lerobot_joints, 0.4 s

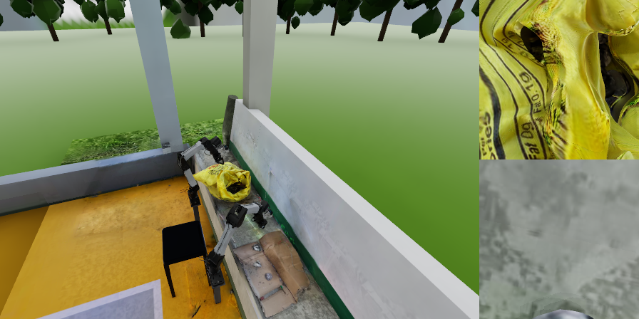R joints 29 133 101 -45 4 16, 437 -129 10, 23 6 -97, 22 -97 0, 39. L joints 12 76 98 -83 7 12, 280 398 325, 49 -1 -87, -3 -100 -1, 95. Camera -127 -1185 1433, 28 78 -56, 94 -34 0
{"right_j1.pos": 29.1, "right_j2.pos": 132.8, "right_j3.pos": 100.6, "right_j4.pos": -44.5, "right_j5.pos": 3.7, "right_j6.pos": 15.6, "right_grip.pos": 41, "left_j1.pos": 12.1, "left_j2.pos": 76.5, "left_j3.pos": 97.8, "left_j4.pos": -82.5, "left_j5.pos": 6.5, "left_j6.pos": 11.7, "left_grip.pos": 100}

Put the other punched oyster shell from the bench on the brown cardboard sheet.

{"right_j1.pos": 19.7, "right_j2.pos": 111.6, "right_j3.pos": 83.0, "right_j4.pos": -45.1, "right_j5.pos": 0.8, "right_j6.pos": 6.4, "right_grip.pos": 37, "left_j1.pos": 12.1, "left_j2.pos": 76.5, "left_j3.pos": 97.8, "left_j4.pos": -82.5, "left_j5.pos": 6.5, "left_j6.pos": 11.7, "left_grip.pos": 100}
